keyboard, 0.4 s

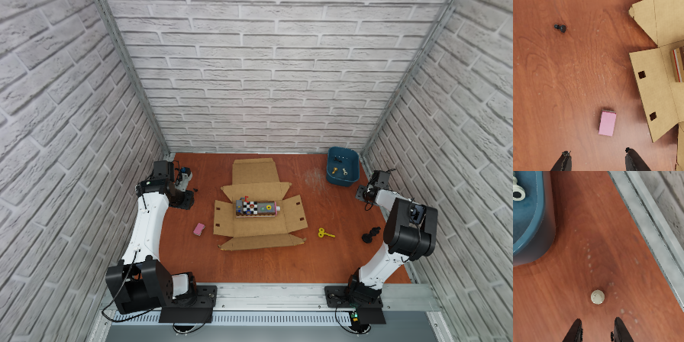R 527 840 537, 26 81 52, 90 0 -43, 25. L -264 702 418, 7 91 40, 98 0 -18, 38. Camera 901, 1 78 63, 100 -1 0

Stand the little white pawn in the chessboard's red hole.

R> d4 f28 w9 x1 L> x1
